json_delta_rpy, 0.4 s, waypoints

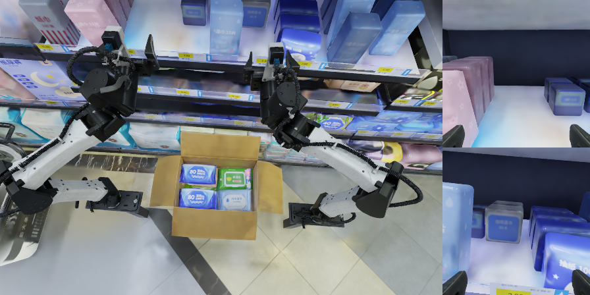R 342 -126 475, 99 5 12, 4 -100 8, 93. L 338 238 507, 98 2 21, 2 -100 0, 93. Camera -149 -21 966, 39 1 -92, 7 -100 2

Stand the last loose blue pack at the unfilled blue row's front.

{"right": {"position": {"x": -2.9, "y": 50.9, "z": 21.6}, "rotation": {"roll": 3.9, "pitch": -3.5, "yaw": -2.7}, "grip": 1.00}, "left": {"position": {"x": 1.7, "y": -1.9, "z": -8.2}, "rotation": {"roll": 1.2, "pitch": 1.3, "yaw": -1.2}, "grip": 1.00}}
